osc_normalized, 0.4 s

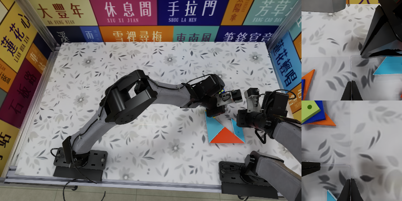R 225 -316 16, 50 9 -86, 7 -100 -7, 2. L 252 -254 18, 5 -78 -63, -100 -7 1, 2. Camera -92 1 726, 45 8 -89, 9 -99 -4

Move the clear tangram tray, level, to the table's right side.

[0.002, -0.003, 0.010, -0.027, -0.006, -0.003, 0.60, -0.008, 0.000, 0.013, -0.014, 0.008, -0.007, 0.59]
